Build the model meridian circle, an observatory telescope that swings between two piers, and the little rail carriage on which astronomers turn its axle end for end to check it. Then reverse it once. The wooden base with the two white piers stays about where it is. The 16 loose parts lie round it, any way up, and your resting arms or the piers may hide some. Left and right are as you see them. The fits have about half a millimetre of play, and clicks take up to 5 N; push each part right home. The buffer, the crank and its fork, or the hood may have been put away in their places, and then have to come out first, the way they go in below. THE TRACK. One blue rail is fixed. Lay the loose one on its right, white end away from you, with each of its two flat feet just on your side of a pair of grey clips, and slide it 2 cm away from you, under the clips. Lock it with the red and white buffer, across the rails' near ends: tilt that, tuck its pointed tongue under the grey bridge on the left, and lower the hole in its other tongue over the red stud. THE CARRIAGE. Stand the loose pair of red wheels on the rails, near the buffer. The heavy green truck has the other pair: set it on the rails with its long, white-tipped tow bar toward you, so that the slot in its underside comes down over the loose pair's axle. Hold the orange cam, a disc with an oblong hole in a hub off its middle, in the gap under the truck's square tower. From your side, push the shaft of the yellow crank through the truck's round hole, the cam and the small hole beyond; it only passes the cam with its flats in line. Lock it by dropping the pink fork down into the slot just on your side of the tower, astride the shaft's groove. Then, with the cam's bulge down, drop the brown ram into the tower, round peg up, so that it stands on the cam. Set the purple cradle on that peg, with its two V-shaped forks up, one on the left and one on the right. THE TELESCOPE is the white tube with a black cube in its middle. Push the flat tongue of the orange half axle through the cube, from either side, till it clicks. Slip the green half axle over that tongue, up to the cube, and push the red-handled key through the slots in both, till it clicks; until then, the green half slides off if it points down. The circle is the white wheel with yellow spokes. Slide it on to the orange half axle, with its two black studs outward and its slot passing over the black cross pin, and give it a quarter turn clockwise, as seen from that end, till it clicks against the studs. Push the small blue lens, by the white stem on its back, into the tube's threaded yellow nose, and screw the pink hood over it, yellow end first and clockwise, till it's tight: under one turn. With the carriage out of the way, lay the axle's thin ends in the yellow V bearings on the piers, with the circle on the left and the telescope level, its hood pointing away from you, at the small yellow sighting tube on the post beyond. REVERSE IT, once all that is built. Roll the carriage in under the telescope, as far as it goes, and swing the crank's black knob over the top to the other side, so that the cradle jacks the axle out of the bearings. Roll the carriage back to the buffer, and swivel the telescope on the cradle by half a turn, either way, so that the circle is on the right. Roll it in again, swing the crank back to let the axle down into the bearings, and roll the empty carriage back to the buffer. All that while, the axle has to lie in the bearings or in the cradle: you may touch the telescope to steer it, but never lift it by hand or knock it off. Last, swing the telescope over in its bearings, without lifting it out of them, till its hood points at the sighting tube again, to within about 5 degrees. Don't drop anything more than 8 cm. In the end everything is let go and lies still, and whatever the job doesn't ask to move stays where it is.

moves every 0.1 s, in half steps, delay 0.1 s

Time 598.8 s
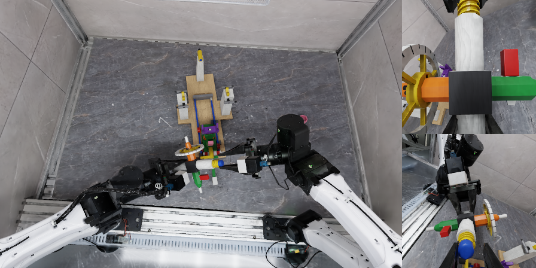C570 R511646282403522492484462591032 L490665283582536545524549416026

L500488506
L500488506
L500488506
L500488506
L500488506
L500488506
L500488506
L500488506
L500488506
L500488506
L500488506
L500488506
R504496500 L500488506
R510494501500500500500 L500488506
R514490501 L500488506
R518488499 L500488506
R530476500 L500490506
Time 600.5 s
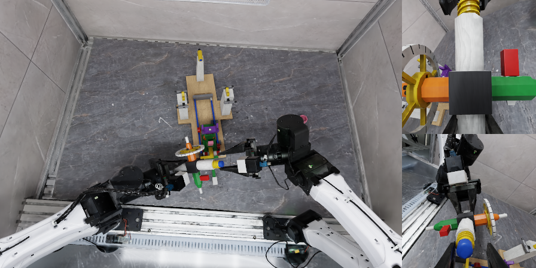C570 R511647281403523491483464592036 L491664283582534545525550417026

R542462503 L496506502
R552450504506502504500 L494514500494500506490
R556448500508502503500 L496514498495500508490
R542460493506500504500 L496514496495500508490
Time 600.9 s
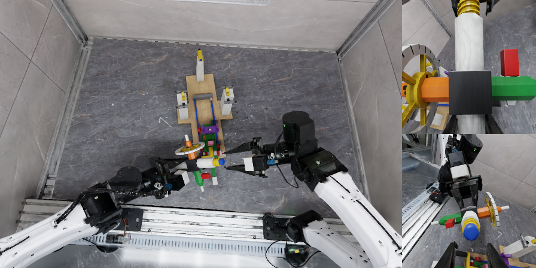C570 R516644282403523492483464592036 L491662284583531546527550418026

R527474490 L496514498496500506490
R517482489 L498510498
R514480495 L498508498
R514478501504502504500 L498506498
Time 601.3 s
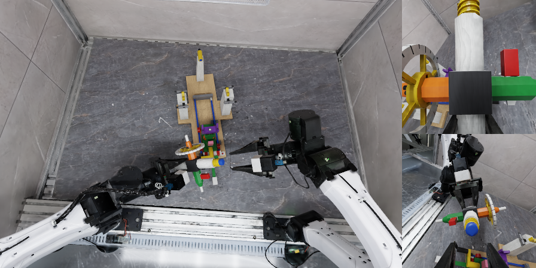C570 R518643281403524490482465592036 L491663284582534546526550417026

R512478503504502506500
R510478503504502504500
R506486500
R502492500
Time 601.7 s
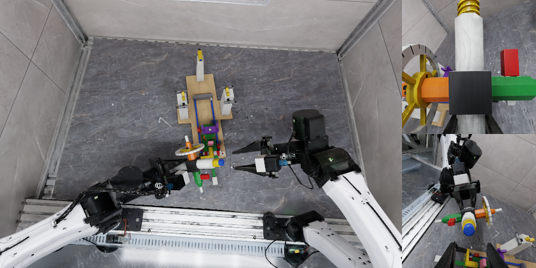C570 R520641281403522492484463591036 L491664284582535545525549417026

hold
hold
hold
R507504508496506498509
R511508509492510497509
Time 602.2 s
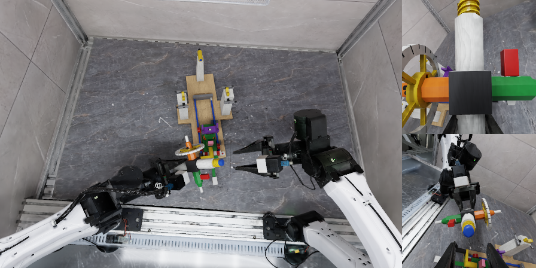C570 R520640281403522492484462591038 L491664284582535545525549417026

R519514515488516495505
R523520516481520493500
R527528520477524492500
R528536522473528490500
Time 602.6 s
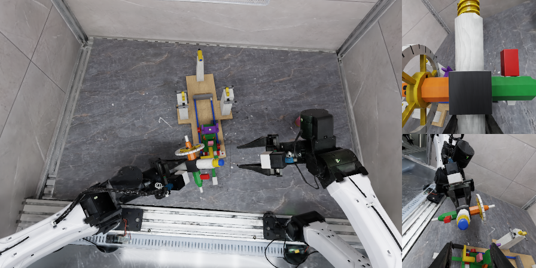C570 R523639283402522498490465593045 L491664284582534546525549417026

R530544524471530488500
R530548526469530486500
R532548530471532486500
R532550528469532484500
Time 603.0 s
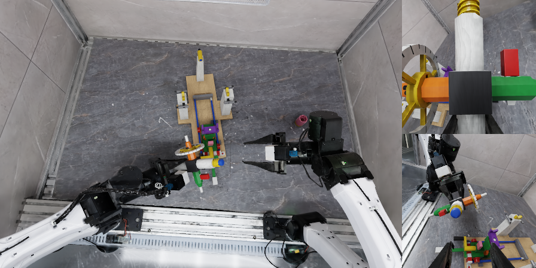C570 R527641287403524507501474597045 L491664284582534546526549417026

R532552528469532484500
R532550526469532484500
R534552528469532486500
R536552528469532486500
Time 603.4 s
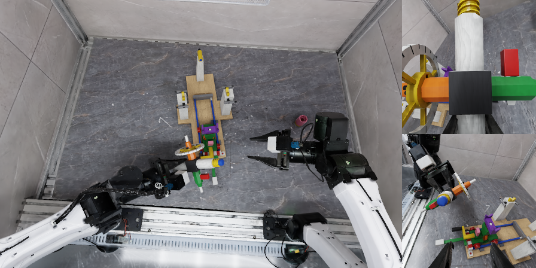C570 R532644291406529517513485598045 L491664284582534546526549417026

R536552526469532486500
R536552526467532486500
R536554526467532486500
R536554528467534486500
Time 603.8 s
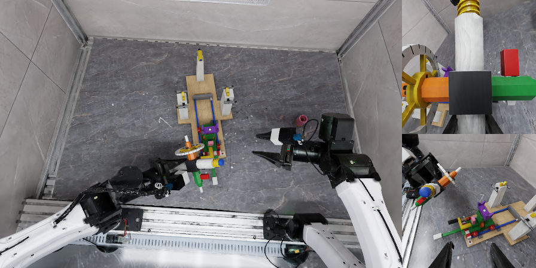C570 R537647295410535526526495596045 L491664284582534546526549417026

R538552527469534486500
R538552527469534486500
R540552527469534486500
R540552527469534486500
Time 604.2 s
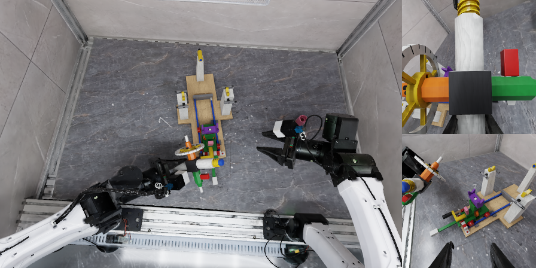C570 R541651298416542534539505592045 L491664284582534546526549417026

R540548527469534488500
R542544529471534488500
R542542529471534488500
R542540529473534486500
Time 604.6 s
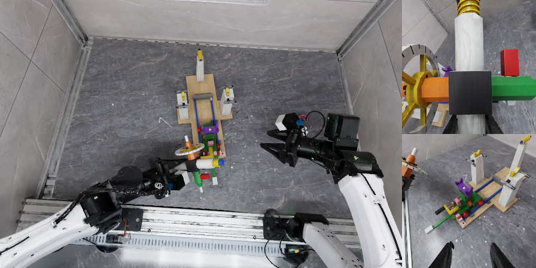C570 R546656302422549539552515584045 L491664284582534546526549417026

R542534531475534486500
R544532533477534486500
R544530533477534486500
R546532533475534486500
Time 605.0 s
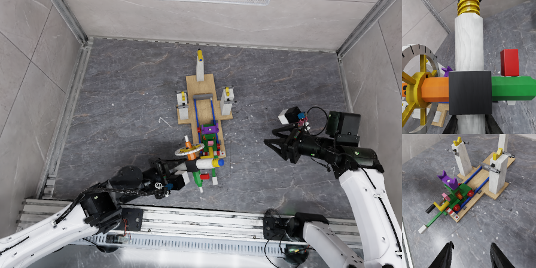C570 R551660305430557542563523574045 L491664284582534546526549417026

R546532531477534486500
R546532531477534486500
R546532529477534486500
R548530531477534486500
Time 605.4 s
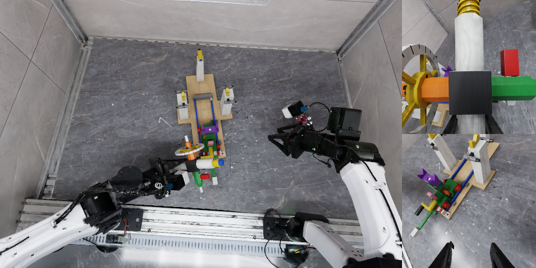C570 R556663309438565544573528562045 L491664284582534546526549417026

R548528531477536486500
R548528531477536486500
R548530529477534486500
R550530529477534486500
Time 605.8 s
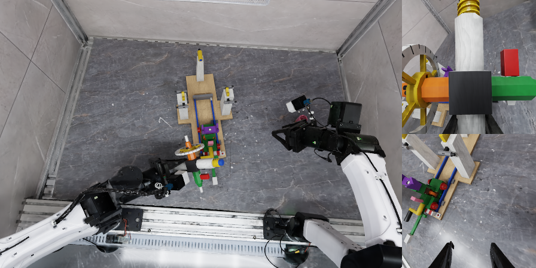C570 R561666313446572544582532548045 L491664284582534546526549417026

R550530529477534486500
R550530527477534486500
R550528527477534484500
R550530525477536484500
